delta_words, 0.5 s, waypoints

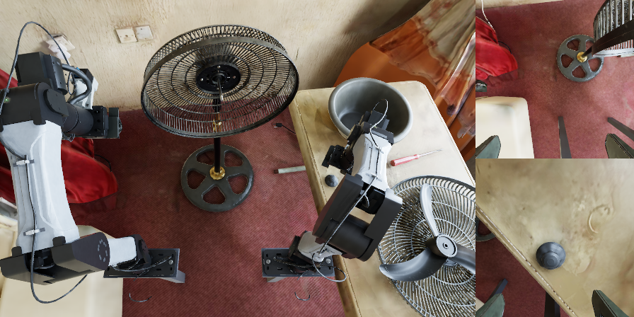R 328 750 357, 8 99 14, 88 0 -48, 78. L -328 540 370, -2 89 46, 100 0 4, 92. Camera 842, 1 88 47, 100 -1 0

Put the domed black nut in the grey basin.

R right 4 down 87 away 1 tipnear 1 close 1
